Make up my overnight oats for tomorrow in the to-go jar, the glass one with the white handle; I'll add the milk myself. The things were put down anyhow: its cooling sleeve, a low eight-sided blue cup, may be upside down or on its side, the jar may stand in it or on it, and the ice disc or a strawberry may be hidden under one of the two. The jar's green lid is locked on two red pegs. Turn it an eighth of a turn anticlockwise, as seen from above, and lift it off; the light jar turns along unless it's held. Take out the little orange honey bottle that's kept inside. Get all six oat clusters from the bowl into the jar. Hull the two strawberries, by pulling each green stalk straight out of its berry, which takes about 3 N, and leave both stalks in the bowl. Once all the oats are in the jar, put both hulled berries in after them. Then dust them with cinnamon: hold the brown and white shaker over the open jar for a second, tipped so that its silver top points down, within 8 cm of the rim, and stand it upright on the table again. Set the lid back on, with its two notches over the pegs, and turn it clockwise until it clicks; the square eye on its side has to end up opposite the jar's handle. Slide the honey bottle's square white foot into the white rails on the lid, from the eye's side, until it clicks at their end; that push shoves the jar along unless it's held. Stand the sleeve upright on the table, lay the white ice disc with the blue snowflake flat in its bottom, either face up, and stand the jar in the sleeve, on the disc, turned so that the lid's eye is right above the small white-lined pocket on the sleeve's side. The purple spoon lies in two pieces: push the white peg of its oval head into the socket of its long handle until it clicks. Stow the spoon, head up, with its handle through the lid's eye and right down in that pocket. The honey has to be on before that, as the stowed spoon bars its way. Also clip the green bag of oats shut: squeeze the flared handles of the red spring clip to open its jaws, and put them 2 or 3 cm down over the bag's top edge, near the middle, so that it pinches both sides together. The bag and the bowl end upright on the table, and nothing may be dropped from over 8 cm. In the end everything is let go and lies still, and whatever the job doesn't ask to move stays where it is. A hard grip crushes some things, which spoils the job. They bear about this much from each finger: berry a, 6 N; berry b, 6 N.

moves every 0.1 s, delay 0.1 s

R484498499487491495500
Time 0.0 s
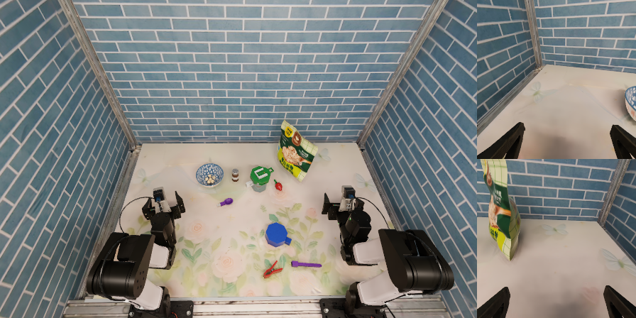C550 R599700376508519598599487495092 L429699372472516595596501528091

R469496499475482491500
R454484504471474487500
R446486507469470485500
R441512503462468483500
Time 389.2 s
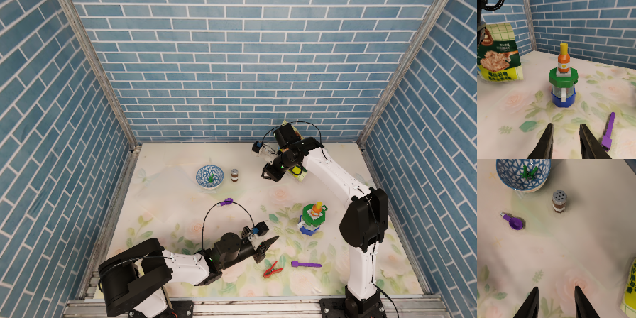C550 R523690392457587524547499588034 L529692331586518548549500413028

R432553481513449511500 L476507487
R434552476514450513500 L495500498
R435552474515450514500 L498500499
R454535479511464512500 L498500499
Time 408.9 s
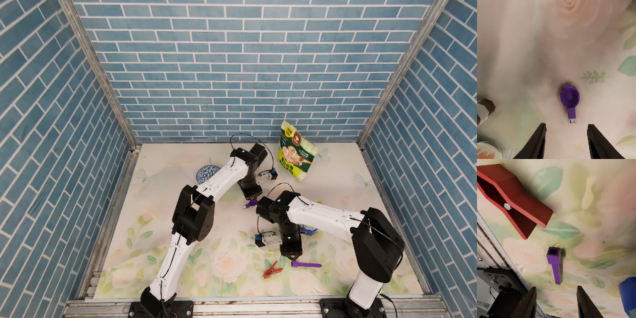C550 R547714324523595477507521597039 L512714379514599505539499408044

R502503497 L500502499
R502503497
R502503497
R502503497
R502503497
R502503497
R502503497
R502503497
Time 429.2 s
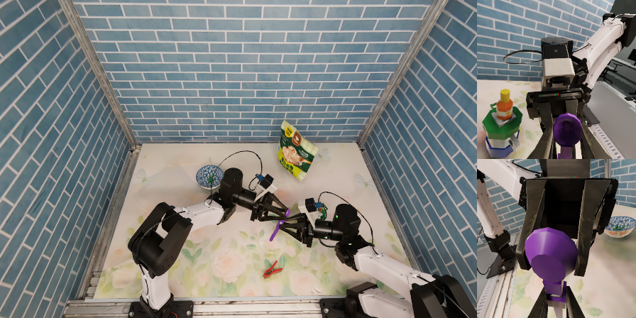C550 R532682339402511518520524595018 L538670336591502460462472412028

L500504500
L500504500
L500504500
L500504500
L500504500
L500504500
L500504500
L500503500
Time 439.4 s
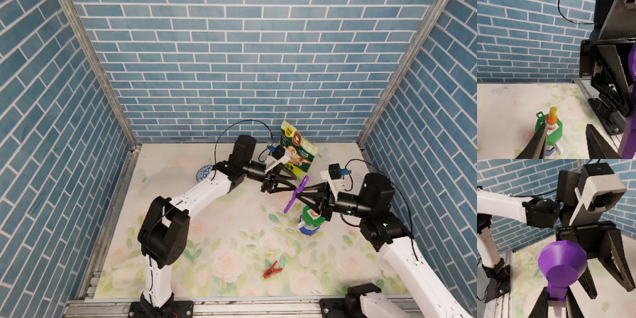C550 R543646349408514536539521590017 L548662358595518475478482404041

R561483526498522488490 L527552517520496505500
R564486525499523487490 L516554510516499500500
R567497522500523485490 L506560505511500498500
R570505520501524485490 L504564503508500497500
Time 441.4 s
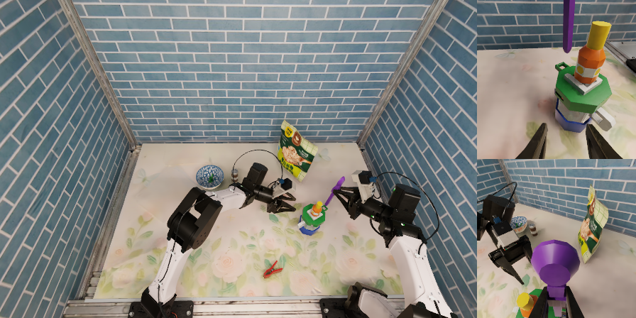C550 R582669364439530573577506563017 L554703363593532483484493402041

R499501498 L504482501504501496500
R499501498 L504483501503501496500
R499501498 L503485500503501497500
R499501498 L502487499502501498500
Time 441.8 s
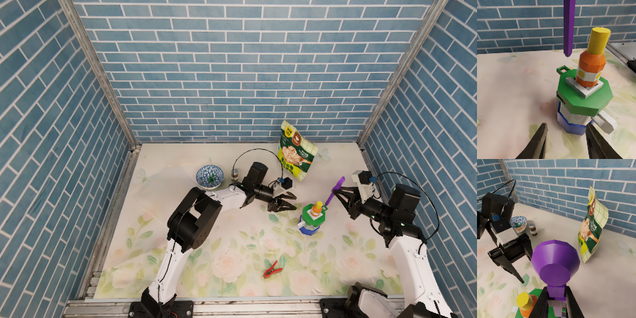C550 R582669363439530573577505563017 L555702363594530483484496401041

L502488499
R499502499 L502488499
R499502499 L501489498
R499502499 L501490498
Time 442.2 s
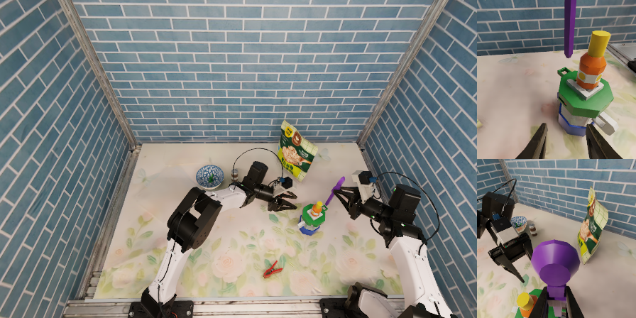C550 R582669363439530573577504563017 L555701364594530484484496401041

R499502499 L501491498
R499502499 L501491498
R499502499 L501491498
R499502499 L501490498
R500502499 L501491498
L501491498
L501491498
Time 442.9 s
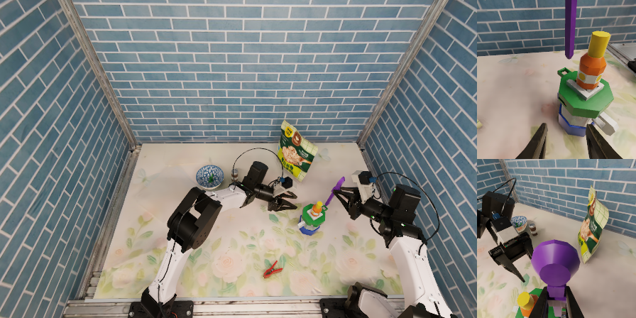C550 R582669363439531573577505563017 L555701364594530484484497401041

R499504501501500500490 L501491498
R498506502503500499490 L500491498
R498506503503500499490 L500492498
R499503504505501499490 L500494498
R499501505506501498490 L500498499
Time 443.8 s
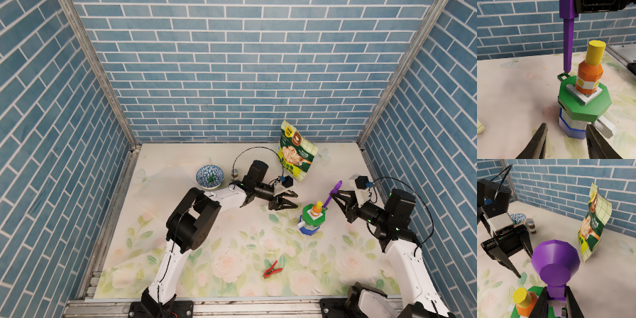C550 R581673363439529573577502564016 L556699364594529484484498401041

R500498504
R499498503
R499498503
R499498503
R499498503
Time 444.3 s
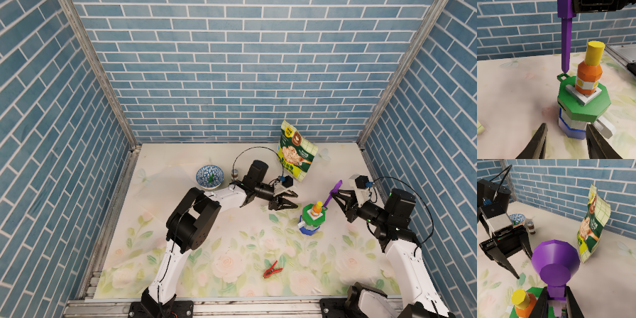C550 R581673363439529574577501563016 L556699364594529483483498401041

R499498503
R499498503
R500498503
R500498502
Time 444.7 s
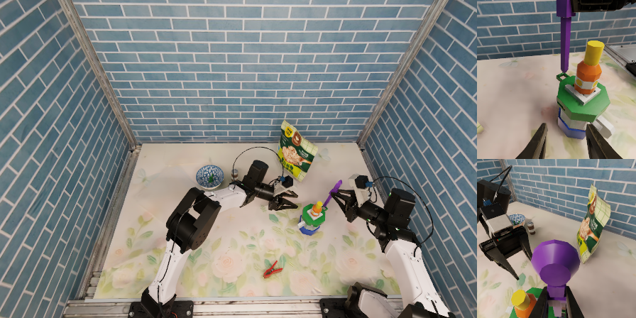C550 R581673363439529574577501563016 L556699363594529483483498401041

hold
hold
hold
R500503501
R500506501
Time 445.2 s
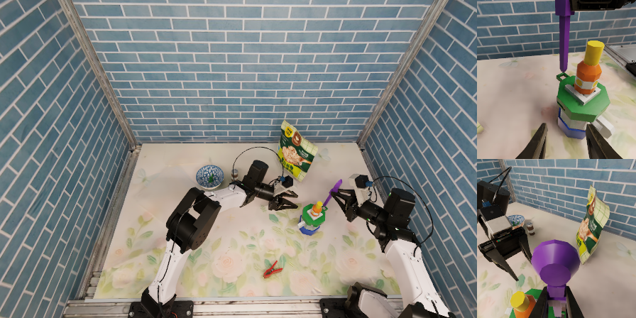C550 R581673364440528574578501563016 L556699363594529483483498401041

R501509501
R501507501
R501507502
R501509502
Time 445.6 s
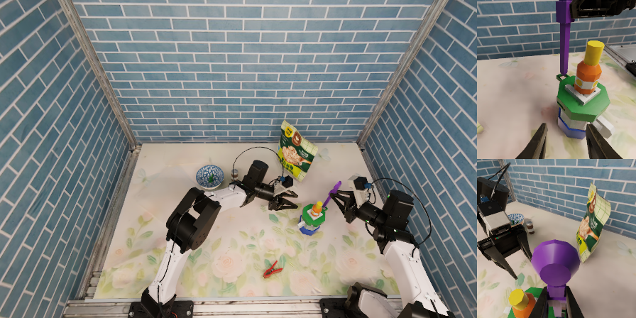C550 R581675364440528575578501563016 L556699363594529483483498401041

R501511502
R501511502
R501510502
R501511501
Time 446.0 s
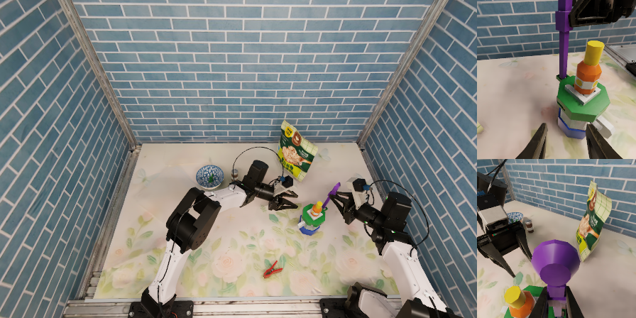C550 R581677364440528575578500563016 L556699363594529483483498401041

R501512501
R500512501
R500512501
R500512500
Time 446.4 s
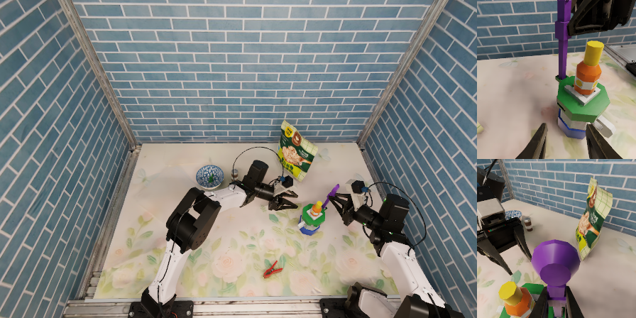C550 R581680364440528575578500562016 L556699363594529483483498401041

R500511500
R500511501
R500511501
R500511501
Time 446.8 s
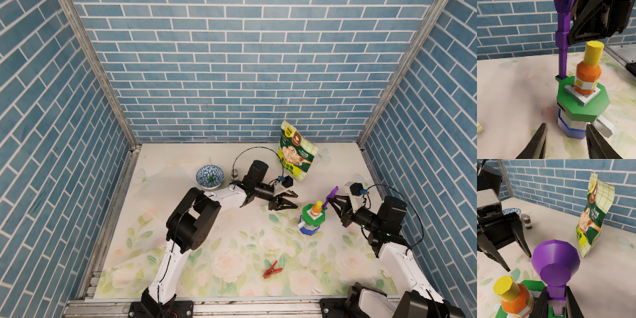C550 R581683364440528575578500562016 L556699363594529483483498401041

R500510501
R500509501
R500509501
R500509501
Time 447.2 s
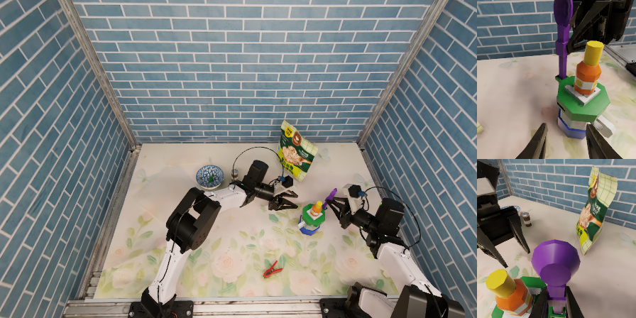C550 R581686364440529575578501562016 L556699363594529483483498401041

R500510501
R500510501
R500509501
R500509501
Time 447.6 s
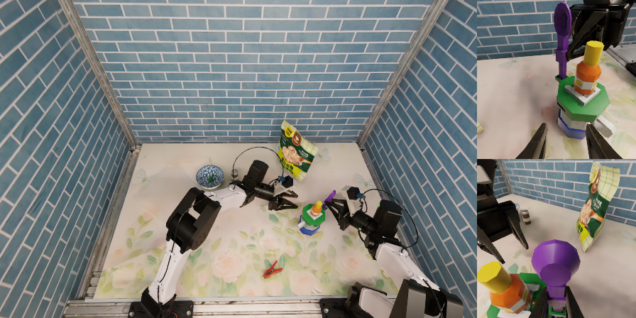C550 R581689364440529575578501562016 L556699363594529483483498401041

R500509501
R500509501
R500509501
R500508501
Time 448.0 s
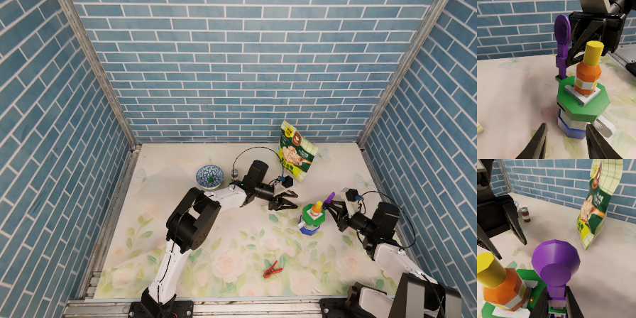C550 R581692364440529575578501562016 L556699363594529483483498401041

R500509501
R500509501
R500510500
R500511500
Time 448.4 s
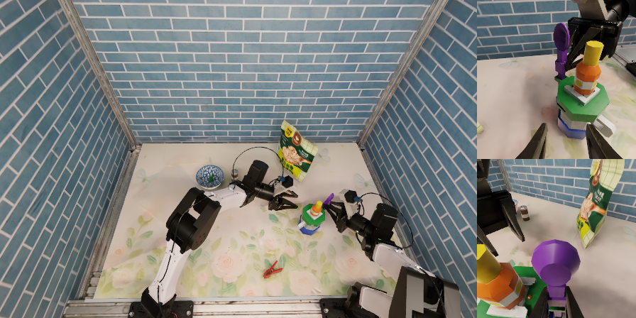C550 R581695364440528575578500562016 L556699363594529483483498401041

R500511499
R500511500
R500507500
R500506499
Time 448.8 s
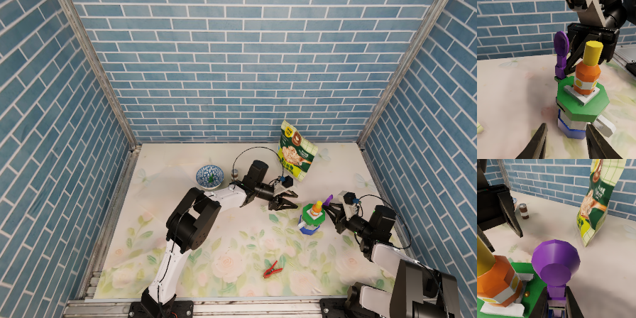C550 R581697364440528575578499562016 L556699363594529483483498401041

R500506498
R500506498
R500506499
R500506499
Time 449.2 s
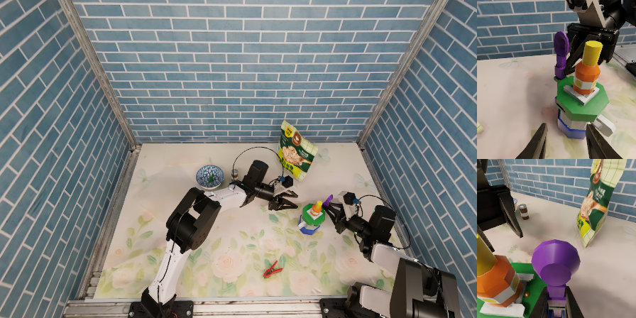C550 R581697364440527575578499563016 L556699363594529483483498401041

R500506499
R500506498
R500506498
R500506498
R500506498
R500506498
R500506498
R500506498
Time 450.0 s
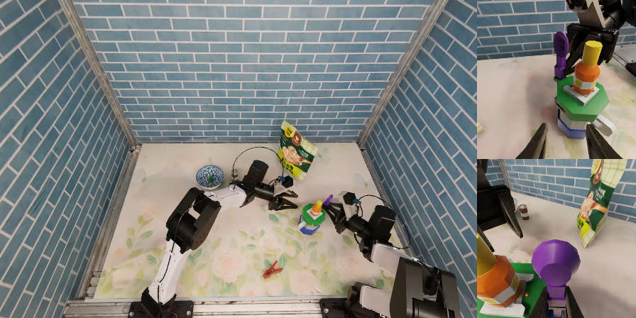C550 R581697365440527575578499563016 L556699363594529483483498401041

R500506498
R500500500500500500490
hold
hold
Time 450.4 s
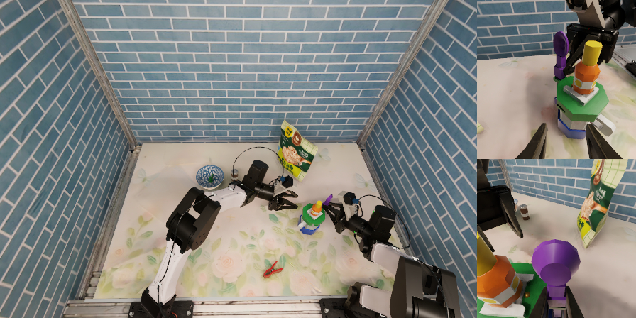C550 R581697365439527575578499563016 L556699363594529483483498401041

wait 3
R500500500500500500520
R500500500500500500520
R500500500500500500516
R500498501
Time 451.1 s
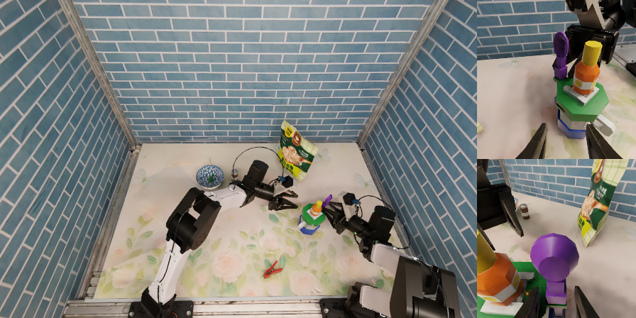C550 R581698364439527575578499563035 L556699363594529483483498401041

R501497501
R501497502
R509482482497499503500 L481497505500497500500
R517466462493498506500 L463495510500494500500
R525447450496498505505 L447493511500491500500
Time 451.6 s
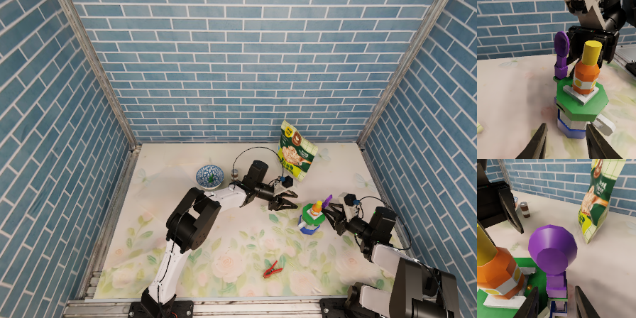C550 R584697362441529575579503561035 L554699363594530483484497401041

R521438445499496505505 L438486516501489499500
R502459447487493513507 L438482514503490497500
R486473447476493521500 L441483509503491497500
R473482453467494525505 L461490502503495498500
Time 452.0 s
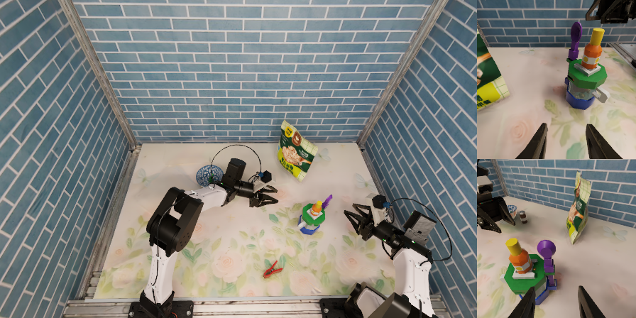C550 R595681351444530577581503558043 L535697369595530496497496400041

R465485458462496527500 L480494498
R460492463459499526500 L494497496
R461503467456502524500 L499499493
R463510470453505521500 L499499493
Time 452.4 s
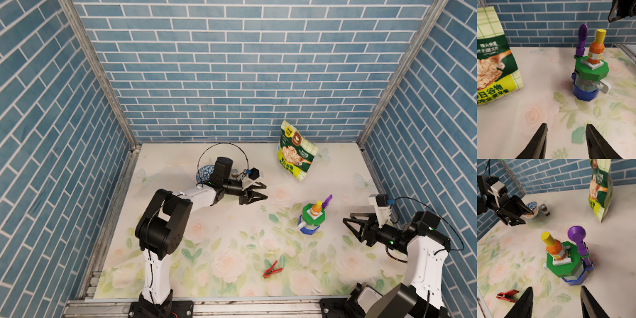C550 R587680342433540562574541553046 L528695371596529501502498400041

R467510473452508517500 L499499493
R469510475452510512506 L499499493
R470510477451513509506 L499499493
R471510477451516505505 L499499494
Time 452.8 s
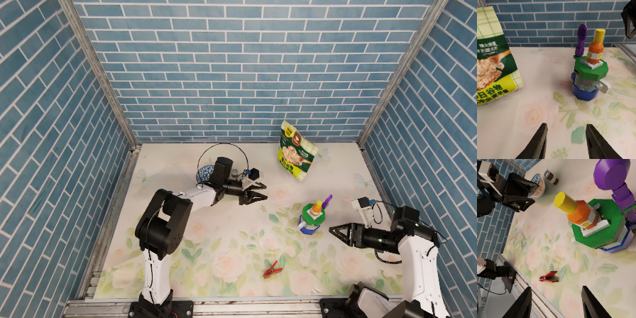C550 R575686333427554541566570526050 L527695371596529500501497400041

R473509478451519501500 L500498496
R474510479452522496500 L500497498
R475510482453524492500 L500498499
R475511484457527488500
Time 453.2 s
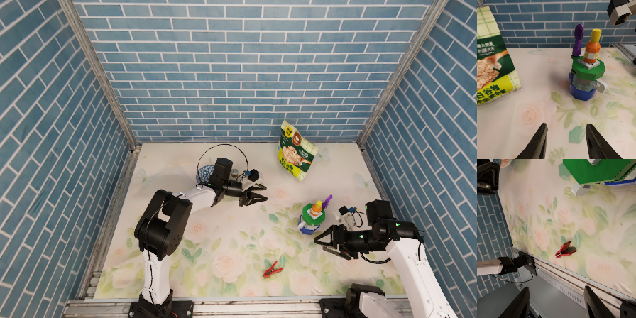C550 R564692321430570515568572483053 L527695370596529500500498400041

R475512487459530484500
R474515488463532479500
R473516491466534475500
R470520494471535472500
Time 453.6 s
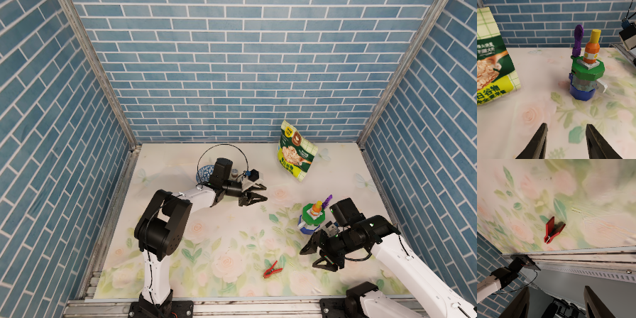C550 R554698310446583491573542447053 L527695370596529500500498400041

R467524496475537469500
R467535516485531475500
R468543535493525482500
R479530537500518491500
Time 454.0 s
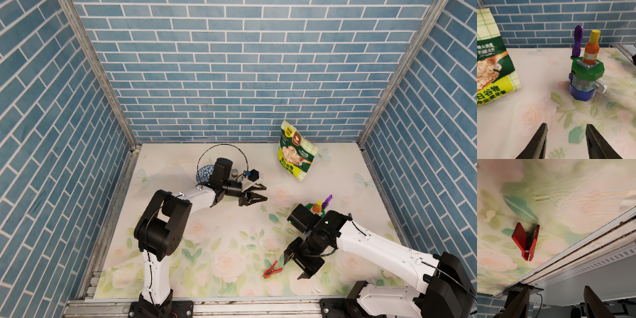C550 R544708305471592475565500424053 L527695370596529500500498400041

R486511528504511498500
R491494519507506502500
R494490513506504502500
R496490510504503502500
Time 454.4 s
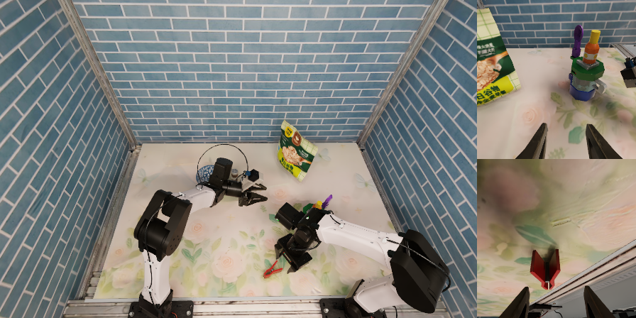C550 R540716311474594477557496418053 L527695369596529500500498400041

R497490508504502501500
R498490508504501501500
R498490507503501501500
R498490507503501501500
R498490507503501501500
R498490507503501501500
R498490507503501501500
R499491507503501501500
R499491507503501501500
R499491507503501501500
R499491506503501501500
R499491506503501501500
R499492505503501500500
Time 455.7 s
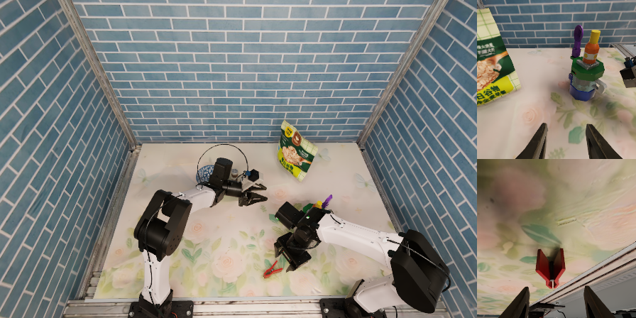C550 R540715312473594479556497417053 L527695369596529500500498400041

R500493505
R500493504
R500493504
R500493503
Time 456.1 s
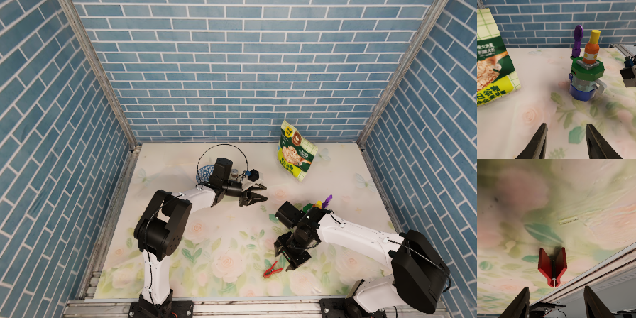C550 R540715312473594479556498417053 L527695369596529500500498400041

R500493503
R500493503
R500493503
R497503504
R495513504502501501500
R495515503
R499515500
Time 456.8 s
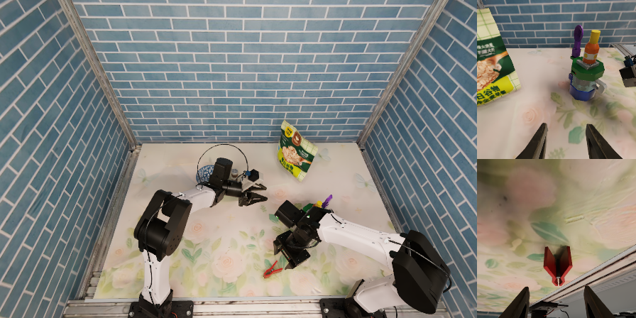C550 R538715314471594482555501416053 L527695369596529500500498400041

R501512498
R500516495
R499520494
R498523493498500498500
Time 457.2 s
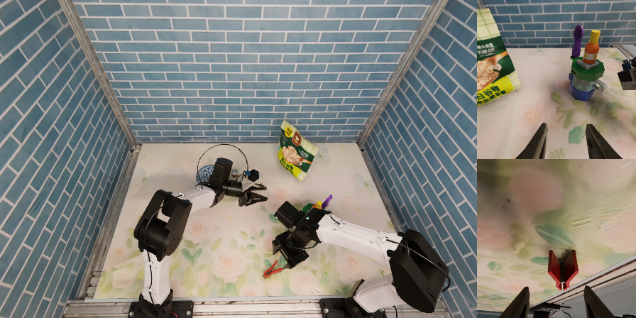C550 R538717314470594483554502416053 L527695369596529500500498400041

R498519494
R498516495
R499515494
R500517493
